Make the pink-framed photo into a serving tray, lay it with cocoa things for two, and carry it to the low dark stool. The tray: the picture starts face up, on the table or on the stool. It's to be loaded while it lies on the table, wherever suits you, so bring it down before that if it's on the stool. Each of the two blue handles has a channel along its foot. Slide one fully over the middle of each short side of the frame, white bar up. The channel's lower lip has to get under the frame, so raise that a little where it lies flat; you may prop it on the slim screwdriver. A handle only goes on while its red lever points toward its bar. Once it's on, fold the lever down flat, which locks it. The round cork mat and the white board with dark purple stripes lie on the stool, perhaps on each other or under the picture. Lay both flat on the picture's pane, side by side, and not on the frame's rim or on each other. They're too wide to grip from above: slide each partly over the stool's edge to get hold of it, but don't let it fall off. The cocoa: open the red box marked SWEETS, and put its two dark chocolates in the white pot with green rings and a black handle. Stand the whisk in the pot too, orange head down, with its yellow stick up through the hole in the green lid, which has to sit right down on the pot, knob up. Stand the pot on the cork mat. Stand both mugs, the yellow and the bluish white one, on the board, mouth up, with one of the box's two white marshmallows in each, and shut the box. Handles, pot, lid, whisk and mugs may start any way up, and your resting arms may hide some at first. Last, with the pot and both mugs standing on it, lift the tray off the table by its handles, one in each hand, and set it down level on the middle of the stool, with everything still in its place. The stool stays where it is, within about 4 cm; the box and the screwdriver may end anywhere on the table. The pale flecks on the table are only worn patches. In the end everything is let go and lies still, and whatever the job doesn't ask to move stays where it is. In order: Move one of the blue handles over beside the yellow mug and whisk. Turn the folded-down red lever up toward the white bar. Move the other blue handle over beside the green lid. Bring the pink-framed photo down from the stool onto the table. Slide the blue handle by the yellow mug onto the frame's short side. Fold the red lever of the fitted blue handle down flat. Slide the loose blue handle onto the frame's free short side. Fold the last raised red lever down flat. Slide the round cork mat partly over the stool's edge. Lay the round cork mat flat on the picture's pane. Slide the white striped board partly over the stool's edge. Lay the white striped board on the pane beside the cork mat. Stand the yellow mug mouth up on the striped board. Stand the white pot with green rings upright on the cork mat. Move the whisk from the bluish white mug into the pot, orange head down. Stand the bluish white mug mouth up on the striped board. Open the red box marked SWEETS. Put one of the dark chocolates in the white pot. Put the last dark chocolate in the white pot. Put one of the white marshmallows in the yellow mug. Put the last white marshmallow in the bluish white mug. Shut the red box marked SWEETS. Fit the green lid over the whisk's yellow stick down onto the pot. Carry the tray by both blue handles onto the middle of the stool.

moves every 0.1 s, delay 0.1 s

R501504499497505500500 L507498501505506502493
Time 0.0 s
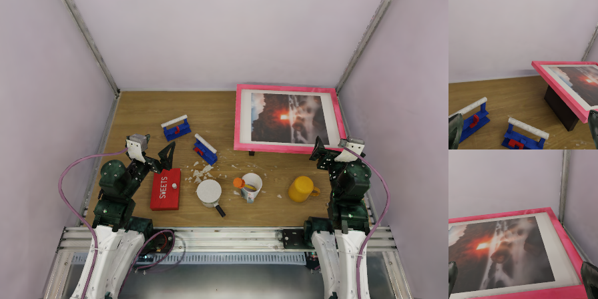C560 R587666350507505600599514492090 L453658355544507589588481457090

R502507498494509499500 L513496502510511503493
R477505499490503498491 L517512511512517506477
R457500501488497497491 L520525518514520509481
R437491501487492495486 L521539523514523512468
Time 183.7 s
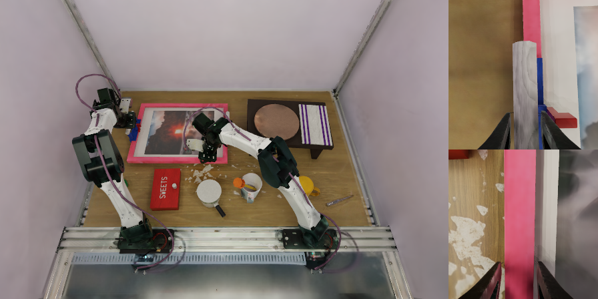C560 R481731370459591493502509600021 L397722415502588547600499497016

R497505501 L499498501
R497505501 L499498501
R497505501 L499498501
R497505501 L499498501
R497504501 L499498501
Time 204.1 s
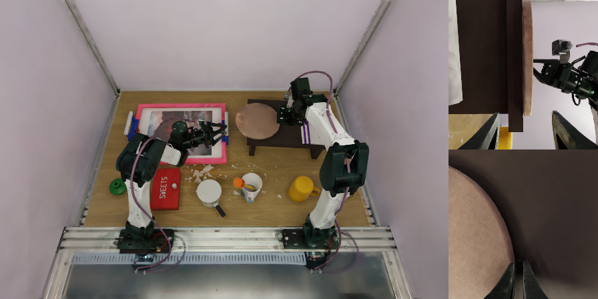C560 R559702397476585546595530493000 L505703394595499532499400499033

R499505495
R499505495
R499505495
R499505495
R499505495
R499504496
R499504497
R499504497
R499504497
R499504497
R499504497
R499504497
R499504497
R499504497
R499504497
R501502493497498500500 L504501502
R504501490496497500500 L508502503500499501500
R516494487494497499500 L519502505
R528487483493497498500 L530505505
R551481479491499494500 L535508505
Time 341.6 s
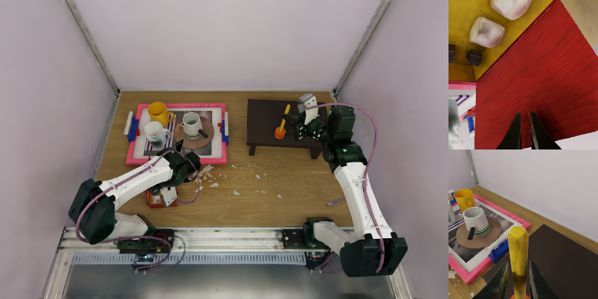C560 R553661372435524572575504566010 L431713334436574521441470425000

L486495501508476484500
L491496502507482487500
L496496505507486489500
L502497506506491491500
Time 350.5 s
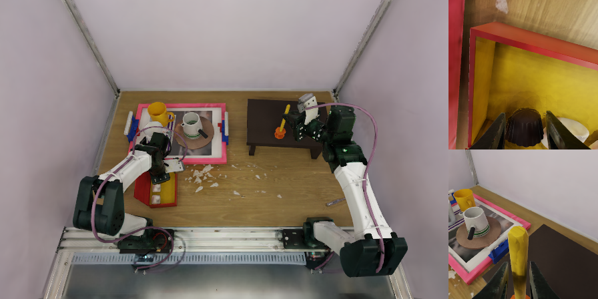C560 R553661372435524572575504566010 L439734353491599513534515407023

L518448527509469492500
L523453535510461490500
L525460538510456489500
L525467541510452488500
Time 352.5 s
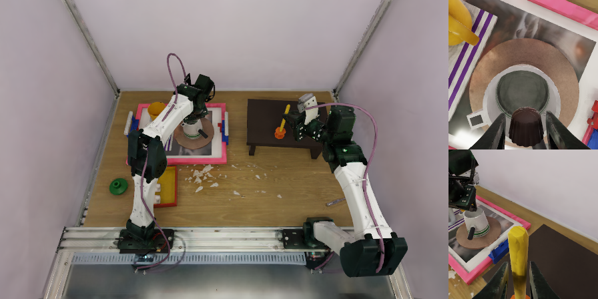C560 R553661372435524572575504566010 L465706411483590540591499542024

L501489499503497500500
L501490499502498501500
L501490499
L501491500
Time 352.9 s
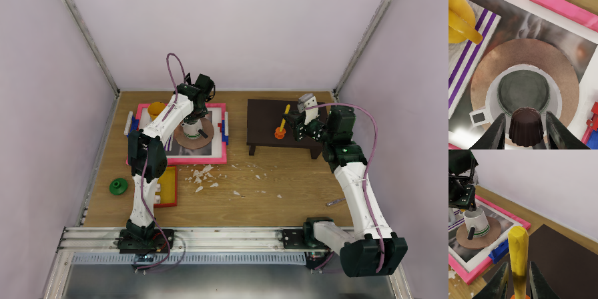C560 R553661372435524572575504566010 L464705411482590540590499544024

L501494500
hold
hold
hold
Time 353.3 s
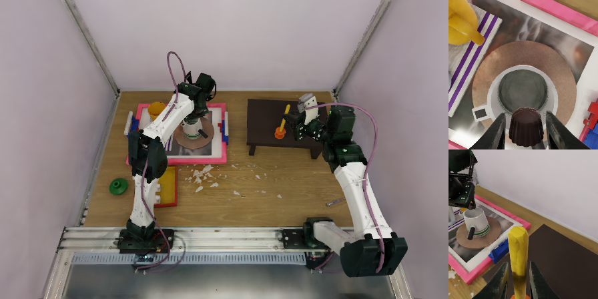C560 R553661372435524572575504566010 L465703411481589541589499545024

hold
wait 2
L500503504501501499490
L501506508502501498490
L499514512503501498490
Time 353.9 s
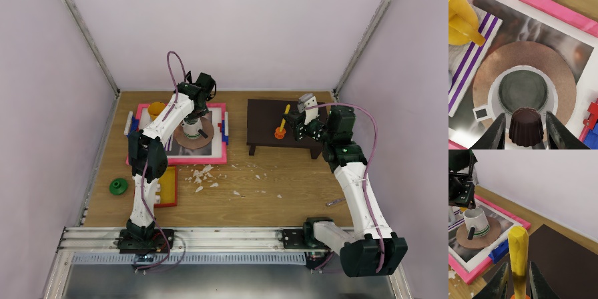C560 R553661372435524572575504566010 L465702411481589541589499545023

L496523515
L492533515500501500490
L490535515
L489532515499501500490
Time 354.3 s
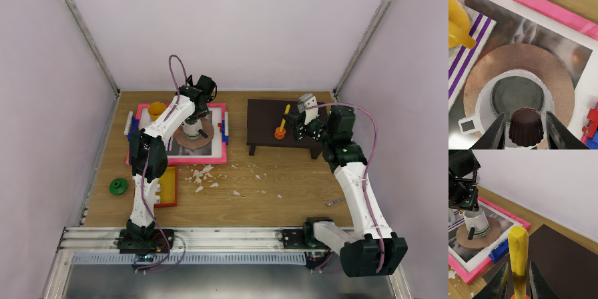C560 R553661372435524572575504566010 L465707413481588543590497544023

L490529512
L493521509
L496517506499502499490
L497512503
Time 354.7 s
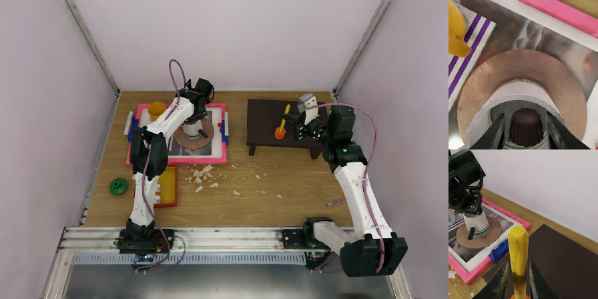C560 R553661372435524572575504566010 L463714416480588542589498545023

L497511502
L496510502498501499514
L496509502498501499510
L497509502499501499507
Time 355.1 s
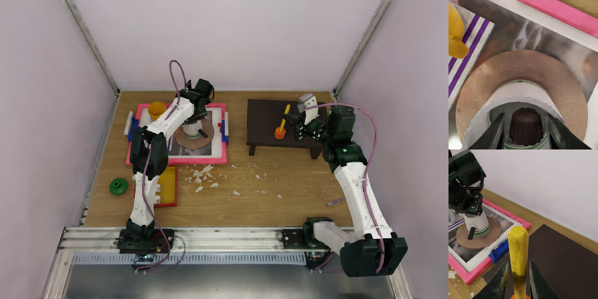C560 R553661372435524572575504566010 L463714417480588542589499545029

L497509501
L498507501
L498506499
L499505497
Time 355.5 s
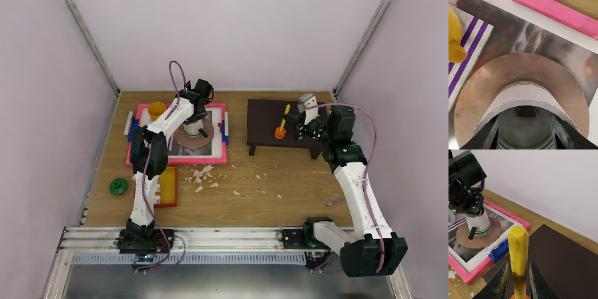C560 R553661372435524572575504566010 L462715418481588543590498544032

L499503494497500499500
L498501491496499500500
L499495488496499500500
L501488484496499500500
L503481483496499500500
L505474482497500499500
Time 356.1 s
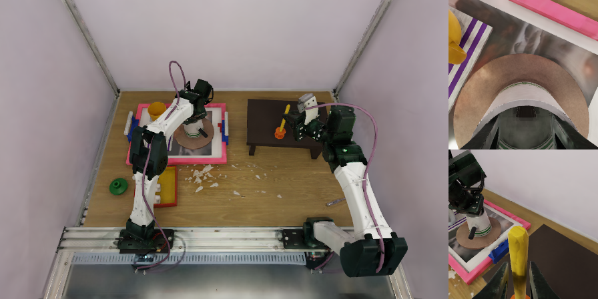C560 R553661372435524572575504566010 L462715418481588543590498544031

L505472483
L505470488501499498500
L506471491503499498500
L506472493504499498500
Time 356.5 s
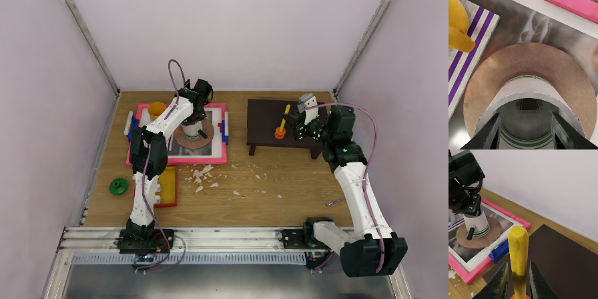C560 R553661372435524572575504566010 L462715414480590538590501544031

L506472494504499498500
L506472494504499498500
L506471494504499498500
L506472494504499498500
L506472496505499498500
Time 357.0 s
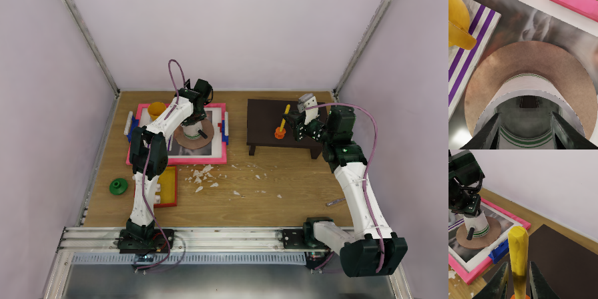C560 R553661372435524572575504566010 L462714413480591537590502544031

L504477499505500498500
L501486501504499499500
L498497502
L498505503
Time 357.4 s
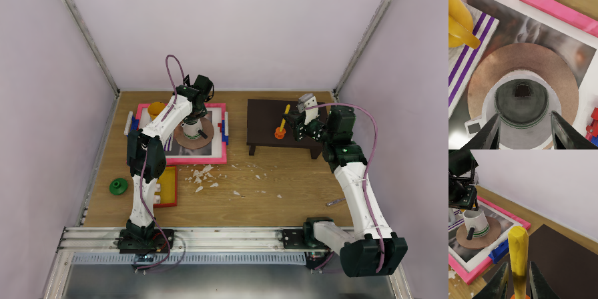C560 R553661372435524572575504566010 L464706412483589542590497544031

L498507503
L498507503
L498507502
L498507502
L498508502
L499508502
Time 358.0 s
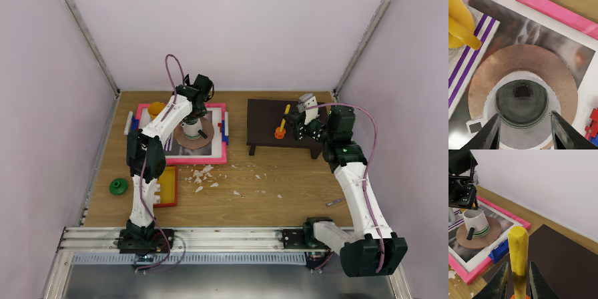C560 R553661372435524572575504566010 L464705412482589542589497545031

L499508502
L500507502
L500504501
hold
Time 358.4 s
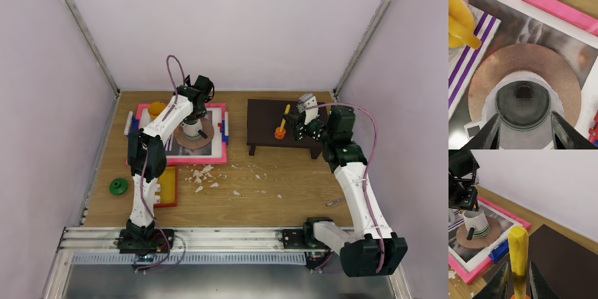C560 R553661372435524572575504566010 L463707413481589541589498545031

hold
hold
hold
hold
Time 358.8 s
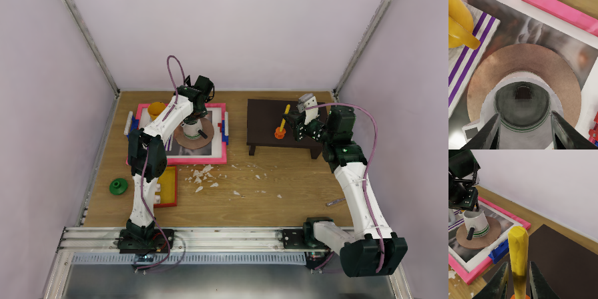C560 R553661372435524572575504566010 L463708413481589541589498545031

hold
L499498497498504501500
L499497495497507502500
L496494489495513503500
L494492482492517504500
L489488472489523505500
L485481465488528505500
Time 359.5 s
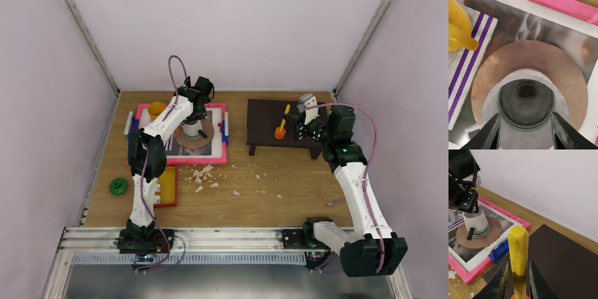C560 R553661372435524572575504566010 L463709411482590538594505534031

L480475458486533506500
L479473454485536506500
L479477450482541507500
L477484446480545509500
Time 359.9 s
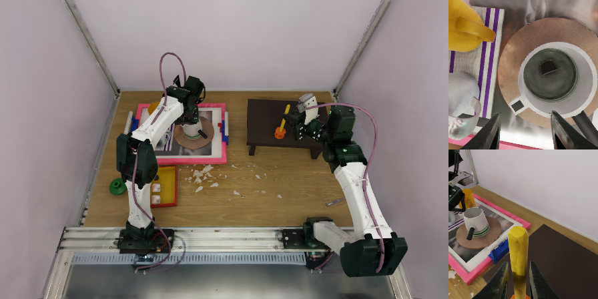C560 R553661372435524572575504566010 L458703403485593534599513509031

L476492443478548510500
L474496441478549510500
L475503442479550510500
L475508443479550510500
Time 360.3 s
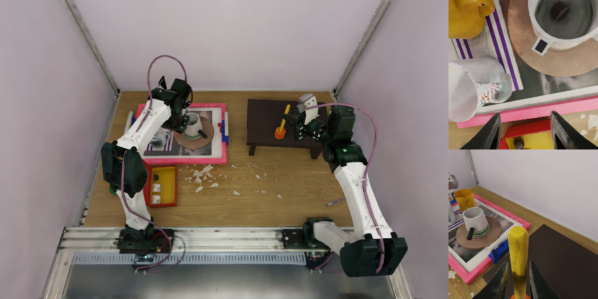C560 R553661372435524572575504566010 L451702390486596523592521468031

L476520444479550510500
L476529446479549509500
L477538447479547509500
L478541451480545508500
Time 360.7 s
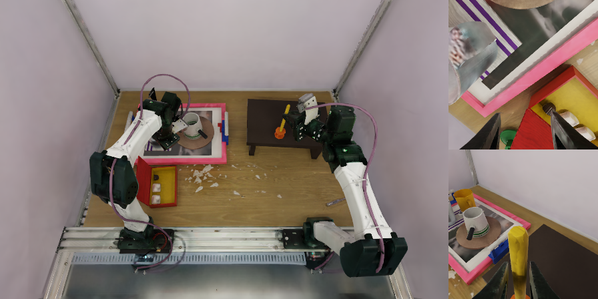C560 R553661372435524572575504566010 L442711371480598507563519424031

L481540455482540506500
L481538457483536505500
L485527467488527503500
L489518475491520502500
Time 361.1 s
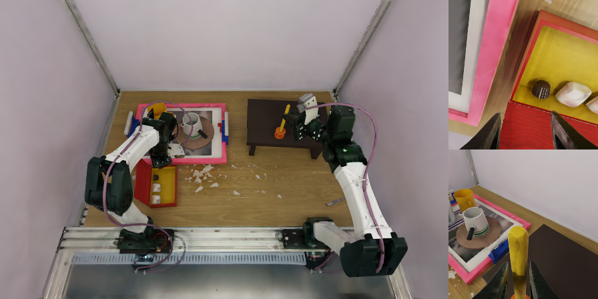C560 R553661372435524572575504566010 L437723358475597498536507407031

L495507486496512500500
L498502491497507499500
L499500492498504499500
L499499492498502499500
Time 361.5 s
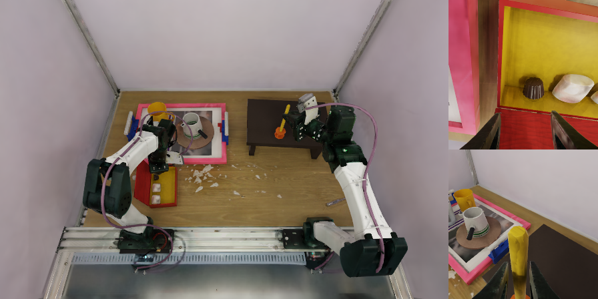C560 R553661372435524572575504566010 L435727355473596498524504403031

L499499491498502499500
L500499490497501499500
L500499491497501499500
L500500492497500499500
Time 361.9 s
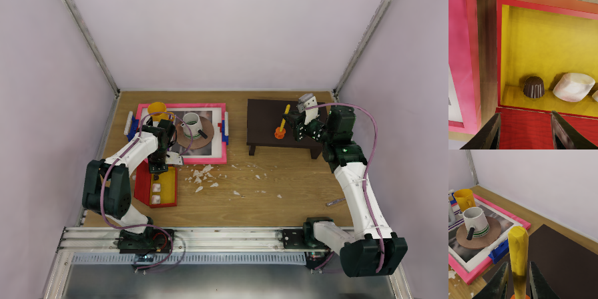C560 R553661372435524572575504566010 L435727355473596499523505403031

L500501492497500499500
L500501493
L501500496
L502500499
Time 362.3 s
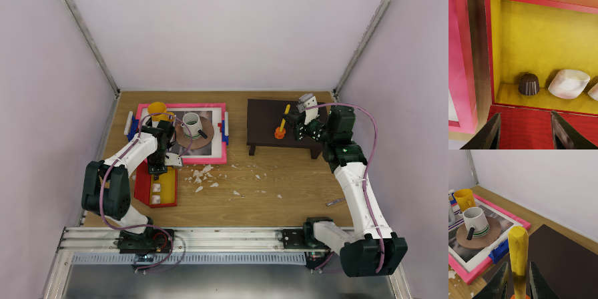C560 R553661372435524572575504566010 L434727353473596497522503403031

hold
hold
hold
hold
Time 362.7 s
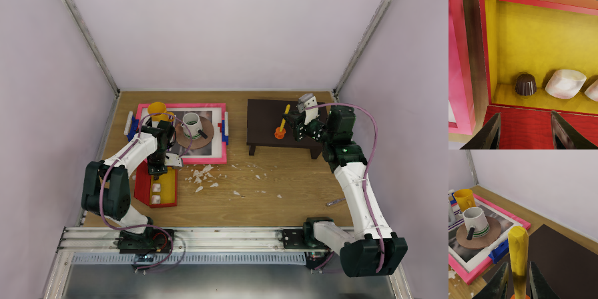C560 R553661372435524572575504566010 L435727353473596496522502403031

L501502504501502499500
L501503506501503499500
L499511506501505499505
L496519506500507499505
L493526504499507500500
L492529503498507500500
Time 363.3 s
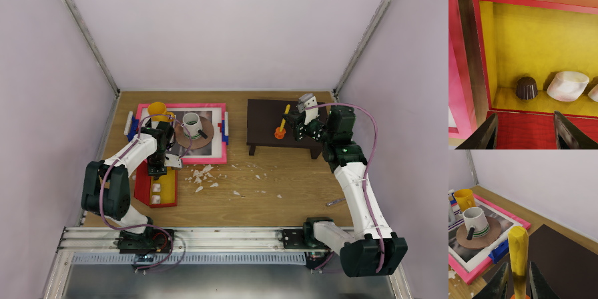C560 R553661372435524572575504566010 L434729352474596496519501402036

L494528505499505500500
L495527505500504500500
L496524505
L497522504500501500500
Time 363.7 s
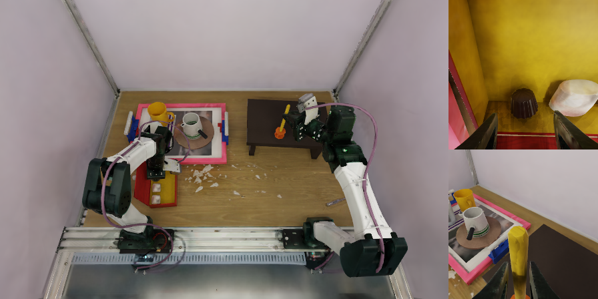C560 R553661372435524572575504566010 L432735351474596495515499401036

L497517504
L498515503
L498511502
L499509502
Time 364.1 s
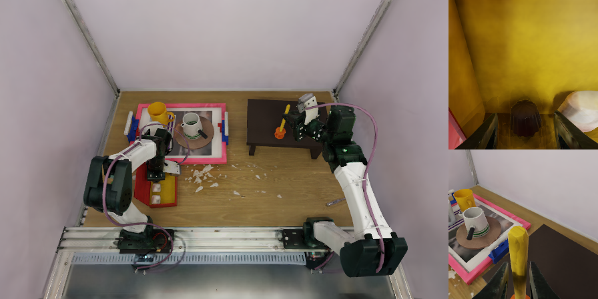C560 R553661372435524572575504566010 L431739352474596495515499401036

L499507502
L499507502
L499507502499501500495
L499507501499501500495
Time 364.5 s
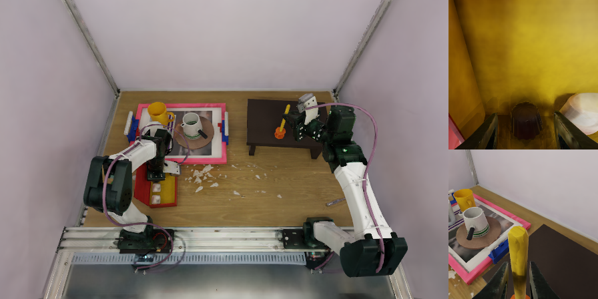C560 R553661372435524572575504566010 L431739352474596496514499401035

L499506501499501501490
L500504500500500500490
L500501501500500500490
L500500501500500500490
